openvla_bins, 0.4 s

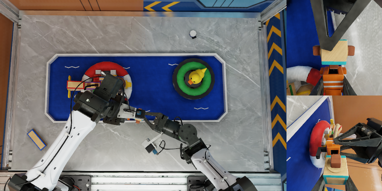R 2 76 733, -89 -40 20, -14 -18 -97, 31. L -68 67 735, 39 23 89, -18 97 -17, 31. Camera 860, 1 -10 -100

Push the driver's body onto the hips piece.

128 128 128 128 128 128 0 128 128 128 128 128 128 0
